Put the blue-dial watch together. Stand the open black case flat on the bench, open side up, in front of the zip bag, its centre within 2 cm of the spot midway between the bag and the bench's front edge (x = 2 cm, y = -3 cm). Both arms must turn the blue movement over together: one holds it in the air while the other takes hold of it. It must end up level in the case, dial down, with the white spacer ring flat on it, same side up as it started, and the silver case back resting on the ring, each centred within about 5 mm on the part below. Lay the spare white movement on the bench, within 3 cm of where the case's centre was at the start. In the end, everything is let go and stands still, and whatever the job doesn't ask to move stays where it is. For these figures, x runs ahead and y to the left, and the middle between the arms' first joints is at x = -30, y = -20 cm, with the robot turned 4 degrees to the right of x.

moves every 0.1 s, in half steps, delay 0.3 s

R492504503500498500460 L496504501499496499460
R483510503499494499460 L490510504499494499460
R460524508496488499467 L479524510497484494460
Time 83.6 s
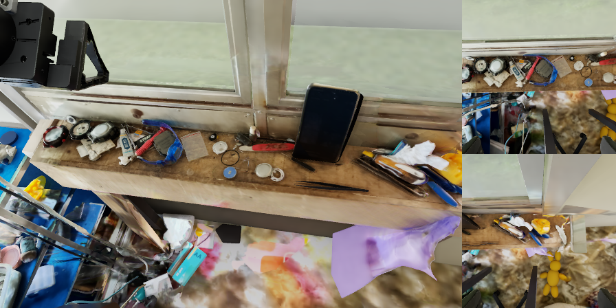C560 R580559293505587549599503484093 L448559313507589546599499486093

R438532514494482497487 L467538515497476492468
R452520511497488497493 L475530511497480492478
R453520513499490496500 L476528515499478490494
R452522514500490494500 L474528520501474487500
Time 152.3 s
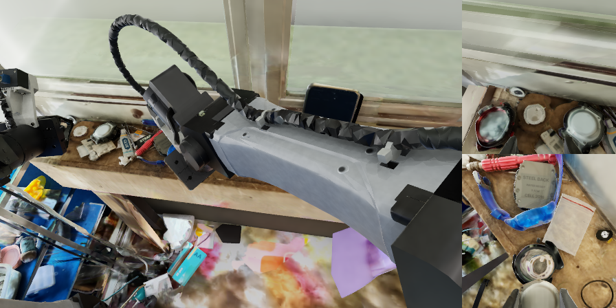C560 R470622314464588532570503571033 L406613335496562579600498507038

R494504506
R489506514
R483510520
R486526520
R494546508492500491500
R506560497489500489500
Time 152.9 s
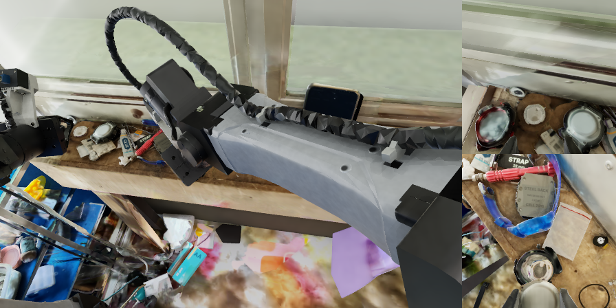C560 R468619316462586534570503571033 L406613335496562579600498507038

R511560494490500490500
R511554494492500491500
R511556494493500493500
R511562494493500493500
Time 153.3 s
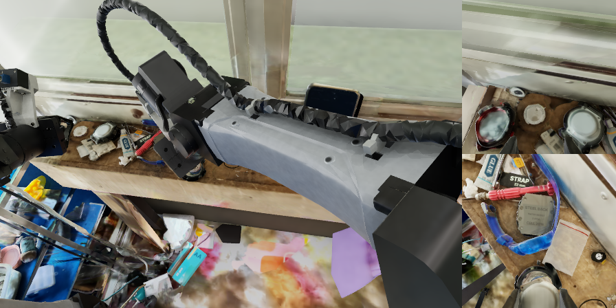C560 R465619318461586534570503571033 L406613335496562579600498507038

R511564494492500491500
R513564493492500491500
R513562493492500491500
R513558493492500491500
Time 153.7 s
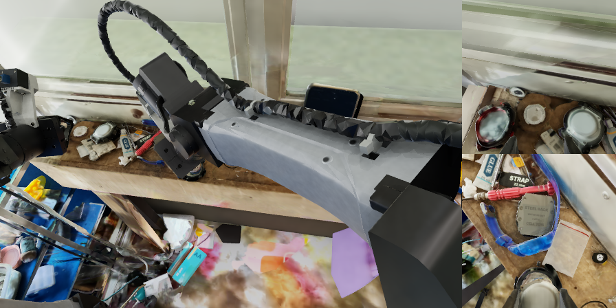C560 R465620319461585535570503571033 L406613335496562579600498507038

R513556493492500491500
R513556493492500491500
R513554493492500491500
R513552493492500491500
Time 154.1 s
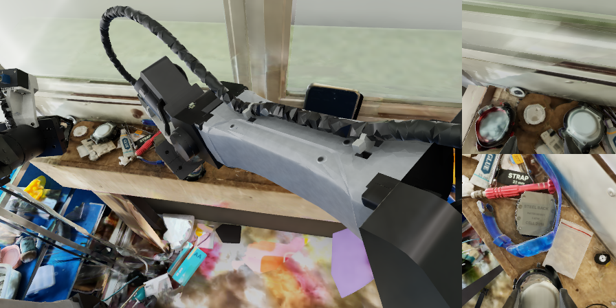C560 R465621319461586534570503571033 L406613335496562579600498507038

R513552493492500491500
R513546493493500493500
R510530493496500496500
R503508497
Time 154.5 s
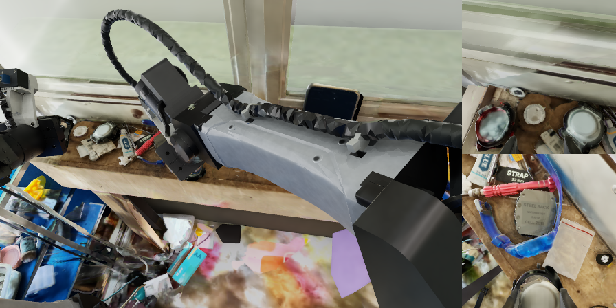C560 R465623318462586534570503571033 L406613335496562579600498507038

hold
hold
hold
R501498499500500500514
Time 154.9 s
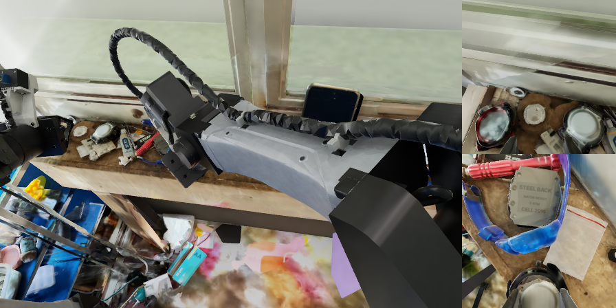C560 R466628317464588531570503571033 L406613335496562579600498507038

R501498499500500500511
R500498500500500500506
hold
R499496501
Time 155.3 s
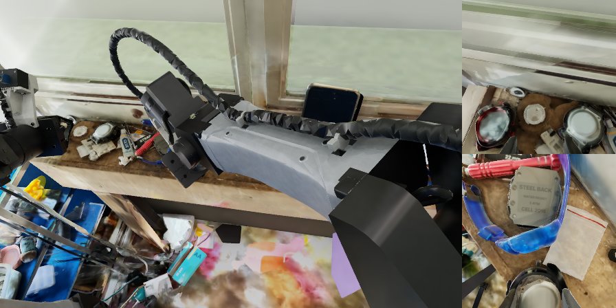C560 R466628317464588531570503571040 L406613335496562579600498507038

hold
R491460508506500506500
R484426516511500511500
R484410516511500511500
R487398513510500510500
R501404499507500507500
R518420482503500503500
R528440469499500499500
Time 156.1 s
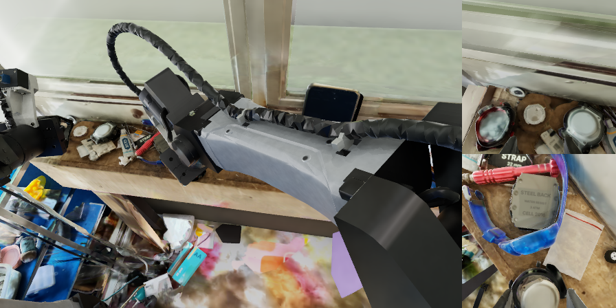C560 R466625318463587532570503571044 L406613335496562579600498507038

R533456465
R531472466496500496500
R530478470
R523478477
